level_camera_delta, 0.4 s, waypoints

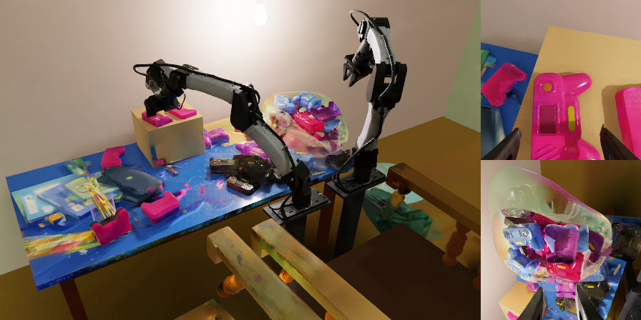R 415 559 1404, -21 92 33, 46 40 -80, 30. L -315 650 1324, -47 74 48, 73 2 68, 75. Camera 864, 0 55 84, 100 0 0

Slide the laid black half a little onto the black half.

R500500500500500500501 L549401465503500508499
